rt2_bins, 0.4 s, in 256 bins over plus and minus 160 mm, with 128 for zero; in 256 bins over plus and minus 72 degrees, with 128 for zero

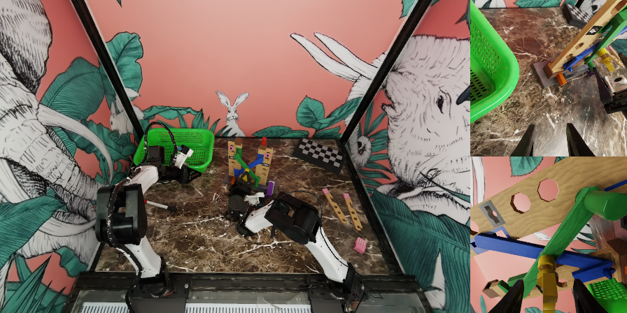R 388 14 135, 97 -26 3, 13 37 -92, 51. L 398 216 142, 38 -76 -53, -63 -63 45, 32. Camera -122 54 879, 64 0 -77, 1 -100 1

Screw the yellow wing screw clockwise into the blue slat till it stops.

0 128 129 128 78 141 123 116 128 128 128 128 128 128 167
